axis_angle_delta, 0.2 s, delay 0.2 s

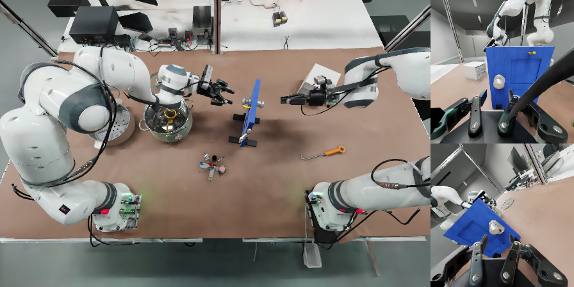R 441 -305 212, 16 93 -32, 70 -33 -63, 54. L 463 -57 205, -20 -94 -28, -98 21 0, 56. Camera -51 22 935, 35 1 -94, 0 -100 -1

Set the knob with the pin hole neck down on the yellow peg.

right position: -1.6 3.4 -1.4; rotation: 0.60 -0.76 0.26 15.6; gripper: 5.4
left position: 0.0 0.0 0.0; rotation: 0.34 0.94 -0.06 0.1; gripper: 5.6
